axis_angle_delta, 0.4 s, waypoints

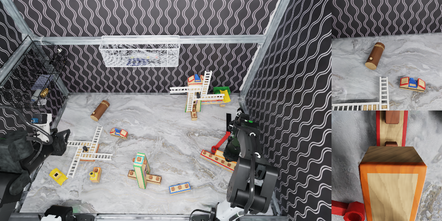R 263 -388 101, -1 1 -100, -87 48 2, 31. L 251 280 338, 90 -9 -43, -9 -100 1, 45. Camera -101 -108 914, 62 1 -79, 1 -100 -1

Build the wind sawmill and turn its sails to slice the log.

right position: -0.1 -0.1 -0.6; rotation: -0.66 -0.42 -0.62 0.6; gripper: 0.0
left position: 0.0 0.0 0.0; gripper: 4.6
